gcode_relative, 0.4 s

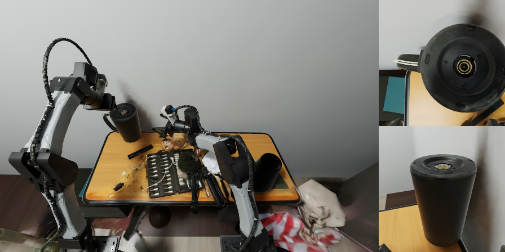R 487 77 187, 31 95 -8, 95 -31 0, 92. L 489 291 284, 55 0 -84, -1 -100 -1, 67. Camera -73 -58 803, 66 -2 -75, -1 -100 2

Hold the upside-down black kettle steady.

M2
